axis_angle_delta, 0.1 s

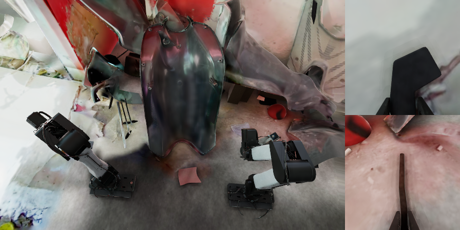R 236 -408 16, 43 -70 -57, -87 -50 -4, 11. L 199 631 33, 29 36 -89, 79 -62 1, 36. Camera -198 40 990, 51 2 -86, 8 -100 2

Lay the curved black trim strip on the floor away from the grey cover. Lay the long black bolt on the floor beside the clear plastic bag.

right position: 0.0 0.0 0.0; rotation: -0.24 0.38 0.89 0.1; gripper: 0.0
left position: 0.6 0.1 -0.9; rotation: 0.70 -0.22 0.68 2.1; gripper: 2.0
